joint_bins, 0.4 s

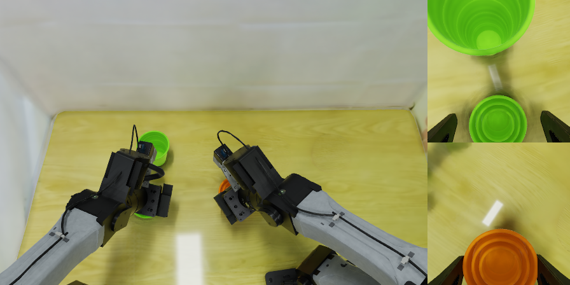R joints 34 62 31 -32 1 4, 207 -94 61, 39 24 -89, 50 -86 -1, 77. L joints -30 69 32 -25 -3 -8, 242 104 51, 44 -19 -88, -35 -94 2, 92. Camera -38 -10 820, 44 -6 -89, -14 -99 0

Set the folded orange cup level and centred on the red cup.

128 130 126 131 128 128 255 128 134 126 135 127 129 253
